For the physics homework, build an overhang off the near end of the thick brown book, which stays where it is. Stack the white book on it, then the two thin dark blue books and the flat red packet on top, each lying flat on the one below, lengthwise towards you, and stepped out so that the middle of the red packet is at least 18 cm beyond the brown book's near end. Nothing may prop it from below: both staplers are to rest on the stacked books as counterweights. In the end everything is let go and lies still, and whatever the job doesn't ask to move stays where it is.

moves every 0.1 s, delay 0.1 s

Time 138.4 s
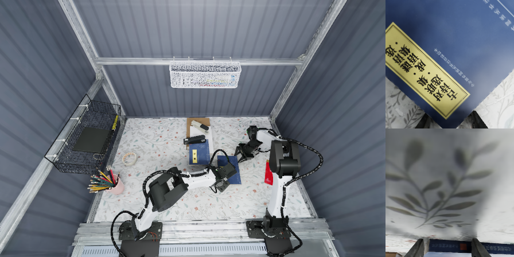C551 R568730372457590488526500403045 L538729334526594524566500425041

R493509467484498498490 L505499514505498497490
R492508467484498498490 L506497515505498496495
R490505468485498500491 L510491518507498494495
R487502468485499502500 L514485521508498492490
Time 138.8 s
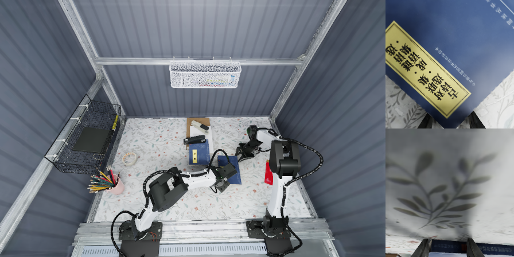C551 R569730372459591489526500403036 L538729334526594523567500425038

R485499469485499503500 L516480522509498490495
R484496470486499504500 L519475524510498488495
R483489470486499504500 L519468525511498488495
R483482470486499504500 L519461525511498487505
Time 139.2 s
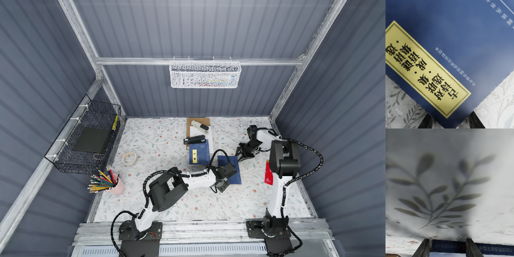C551 R569730372459591489526500403035 L538729334526594523567500425038

R483475469486499504500 L519453525511498487500
R482468468486499505500 L519446525511498487500
R482461467486499505500 L519439525511498488500
R482456468487499505500 L519432525511498487500
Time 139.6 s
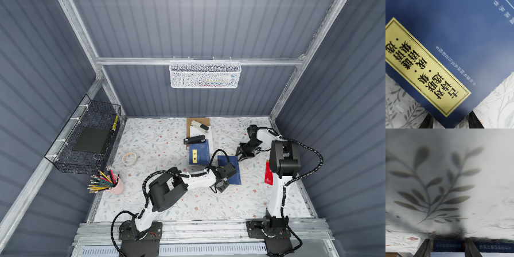C551 R569728372460591487526498403033 L537729333524594523567501425036

R483459470488498505500 L522434526512498486505
R483460473490498505500 L524432527513498484500
R483462476492498505500 L526433529514498482500
R482467476492498505500 L526438529514498482500
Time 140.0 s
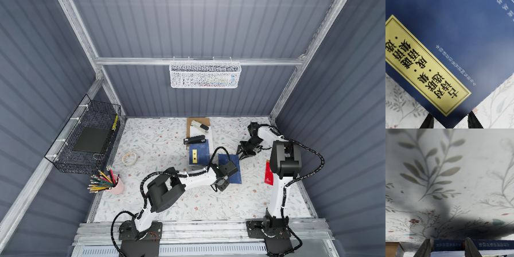C551 R569723371460590486525496403033 L537724333523595522567501425035

R482470476492498505500 L526441529514498482500
R482474476492498505500 L526444529513498483500
R483475476492498505500 L526445529513498483500
R483476476492498505500 L526446529513498483500
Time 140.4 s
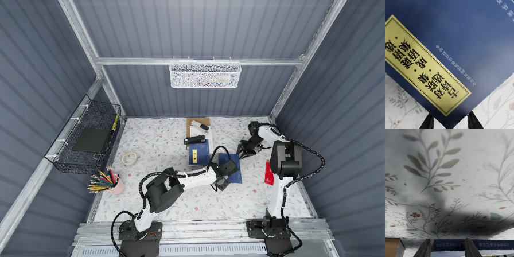C551 R569721371460590486525496403033 L537722333523595522567501425035

R483476476492498505500 L526447529514498483500
R483478476492499505500 L526450528513498483500
R484482476491499505500 L526453528513498483500
R484484475490499505500 L526455528513498483500
